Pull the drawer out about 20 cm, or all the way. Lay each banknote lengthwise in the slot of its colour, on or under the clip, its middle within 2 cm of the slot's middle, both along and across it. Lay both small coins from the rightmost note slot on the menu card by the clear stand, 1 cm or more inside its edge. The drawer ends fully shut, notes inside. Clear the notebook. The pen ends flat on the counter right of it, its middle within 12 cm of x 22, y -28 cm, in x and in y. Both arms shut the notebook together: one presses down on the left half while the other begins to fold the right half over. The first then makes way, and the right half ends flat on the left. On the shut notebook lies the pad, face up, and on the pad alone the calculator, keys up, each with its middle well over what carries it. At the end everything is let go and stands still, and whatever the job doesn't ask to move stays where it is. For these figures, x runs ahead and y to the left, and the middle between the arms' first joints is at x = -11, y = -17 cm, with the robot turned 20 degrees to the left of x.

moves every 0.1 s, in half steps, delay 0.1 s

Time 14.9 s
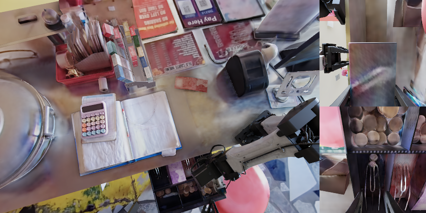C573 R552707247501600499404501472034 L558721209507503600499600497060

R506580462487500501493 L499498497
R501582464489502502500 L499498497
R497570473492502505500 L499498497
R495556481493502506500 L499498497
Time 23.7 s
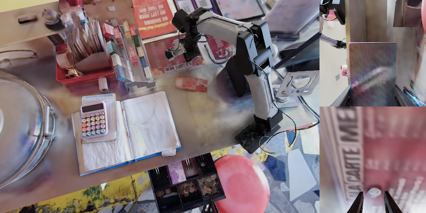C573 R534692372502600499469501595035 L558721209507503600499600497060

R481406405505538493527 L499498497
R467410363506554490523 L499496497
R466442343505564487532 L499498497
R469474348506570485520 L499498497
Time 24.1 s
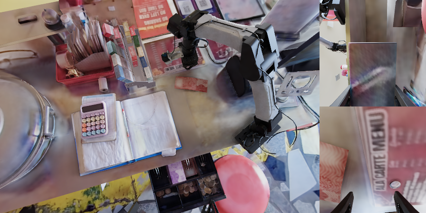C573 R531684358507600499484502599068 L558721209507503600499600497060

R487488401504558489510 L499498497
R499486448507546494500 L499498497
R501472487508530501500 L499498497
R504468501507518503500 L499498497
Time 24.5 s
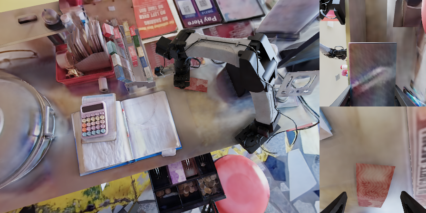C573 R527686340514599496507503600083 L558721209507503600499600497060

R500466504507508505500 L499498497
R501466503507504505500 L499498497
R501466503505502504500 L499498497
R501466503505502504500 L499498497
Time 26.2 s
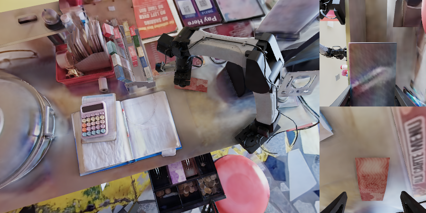C573 R527681340512599499513499599083 L558721209507503600499600497060

R500504500 L499498497
R500504500 L499498497
R500508500 L499498497
R500514500 L499498497
R501546496 L499498497
R504578495 L499498497
R504586495 L499498497
R501578498
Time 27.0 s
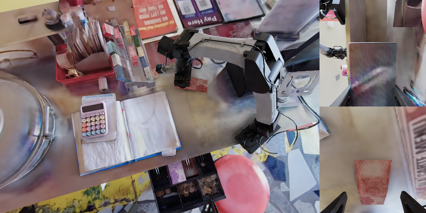C573 R528686340513599499513500599083 L558721209507503600499600497060

R494552504
R494532504 L499498497
R495522502501502503495 L499498497
R501520498500502500495 L499498497
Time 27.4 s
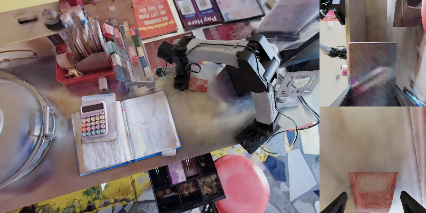C573 R528691340512599499513499599082 L558721209507503600499600497060

R503520497498500499490 L499498497
R504518495499500497490 L499498497
R503512497498500499490 L499498497
R501506498498500499490 L499498497
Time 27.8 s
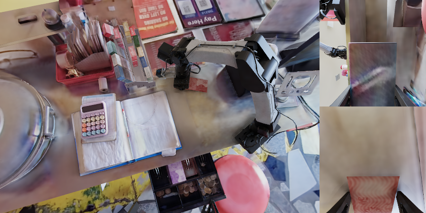C573 R528693340512599499513499599069 L558721209507503600499600497060

R502506501500502500490 L499498497
R502504501501500498493 L499498497
R502504501501500498494 L499496497
R502504501501500498495 L499498497
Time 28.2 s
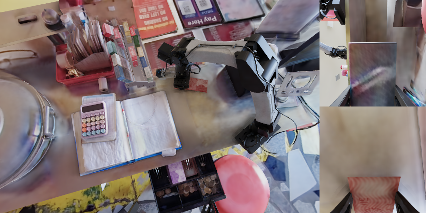C573 R528693340512599498513500599064 L558721209507503600499600497060

R501504503501500498505 L499498497
R501504503 L499498497
R502504501 L499498497
R502504501 L499498497
R501504503 L499498497
R499498502
R497494501 L499498497
R487464501 L499498497
R476434501503498499500 L499498497
R481418460501474503500 L499498497
R492410411497450503500 L499498497
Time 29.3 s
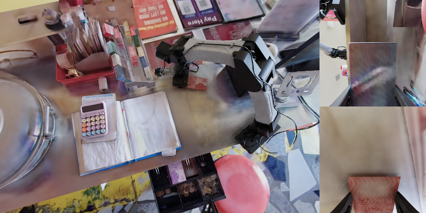C573 R526692341513599500513498599063 L558721209507503600499600497060

R513416355493422502500 L499498497
R521414330493404506500 L499498497
R523416324494396510500 L499498497
R518424331493394512500 L499498497
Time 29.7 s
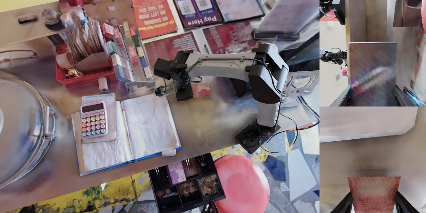C573 R528685320517599503476501597063 L558721209507503600499600497060

R512434335492392514500 L499498497
R515440334493392512500 L499498497
R520448332491396512500
R523452331491400512500 L499498497
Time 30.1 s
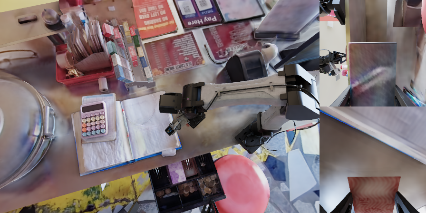C573 R531679292512599509428502569063 L558721209507503600499600497060

R527466330490408509500
R529476331490414509500 L499498497
R530490329489424506500 L499498497
R530500329489432506500 L499498497
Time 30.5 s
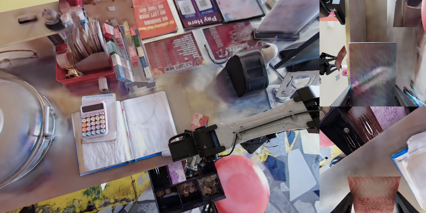C573 R535678264505599512403502526063 L558721209507503600499600497060

R530514327490442505500 L499498497
R527526326490446503500 L499498497
R519522334488454504500 L499498497
R513516344485462505500 L499498497
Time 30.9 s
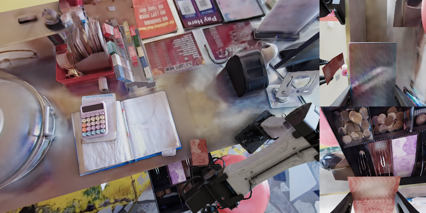C573 R542685238502599514401503490063 L558721209507503600499600497060

R507502383485474505500 L499498497
R504492412486482503500 L499498497
R502480449487492501500 L499498497
R502474468489496502500 L499498497
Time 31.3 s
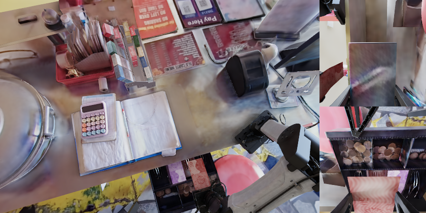C573 R544690221498599512403501474063 L558721209507503600499600497060

R502472479489500500500 L499498497
R501472481489500500500 L499498497
R503472482489500500500 L499498497
R503472482489500500500 L499498497
R502472484490500498500 L499498497
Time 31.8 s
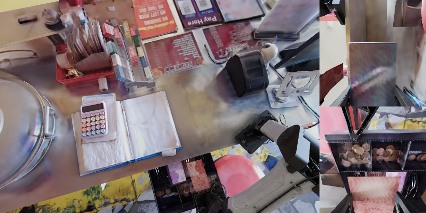C573 R543690220497599511403500474063 L558721209507503600499600497060

R503474486492500499500 L499498497
R504478491494498500500 L499498497
R507484498 L499498497
R506490500 L499498497
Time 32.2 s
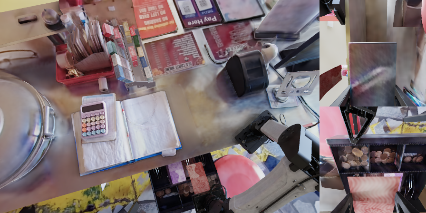C573 R543688218497600507403499474063 L558721209507503600499600497060

R505498504
R503502503 L499498497
L499498497
L499498497
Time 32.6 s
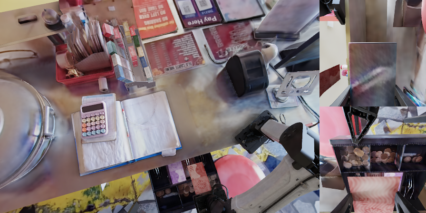C573 R544687218497600507404499474063 L558721209507503600499600497060

L499498497
L499498497
hold
L499498497
R499512504 L499498497
R496522505 L499498497
R493554508 L499498497
R487580512 L499498497
R480612518 L499498497
R475632520500498500500
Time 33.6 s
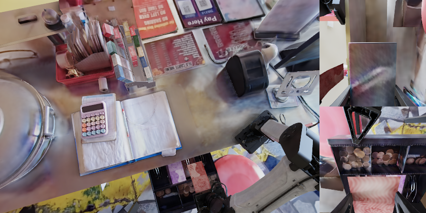C573 R544692219498600507404500473063 L558721209507503600499600497060

R466618543 L499496497
R460590560 L499498497
R455558573496498505500 L499498497
R455544577496498505500 L499498497
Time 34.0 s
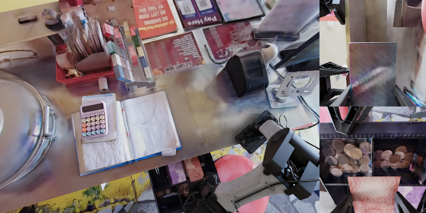C573 R542707228500600509404502473063 L558721209507503600499600497060

R464532565496496505500 L499498497
R471524553498494506500 L499498497
R478514530498494506500
R480508518498494506500 L499498497
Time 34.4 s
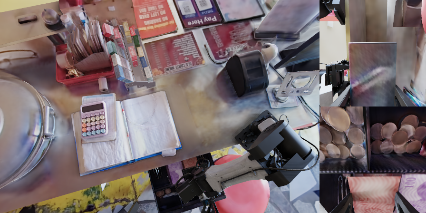C573 R538712239500600508404502474063 L558721209507503600499600497060

R484506509498496506515 L499498497
R488504508499498504515 L499498497
R491504507499500504510 L499498497
R492504505 L499498497
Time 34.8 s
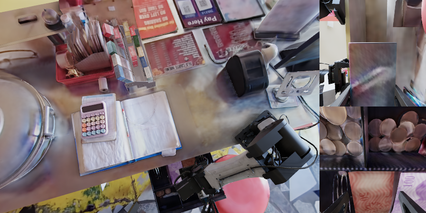C573 R537713239499600507404501471077 L558721209507503600499600497060

R493502506 L499498497
R493502506 L499498497
R493502506
R495500502 L499498497
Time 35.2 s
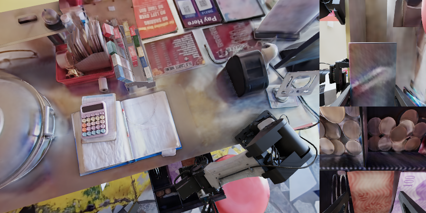C573 R536713240498600507404500471077 L558721209507503600499600497060

L499498497
L499498497
R501478498 L499498497
R503458493
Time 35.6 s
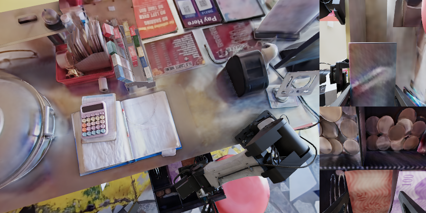C573 R536713240498600506404499472077 L558721209507503600499600497060

R528442505501500498495 L499498497
R553438518497500497495
R585460540496500494490
R610486553494500489490 L499498497
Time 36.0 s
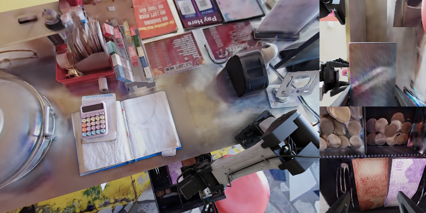C573 R538704241494600504404495472072 L558721209507503600499600497060

R591504542494500487490 L499498497
R557508520493500491490 L499498497
R519504496493500495490 L499498497
R505504491494500498490 L499498497
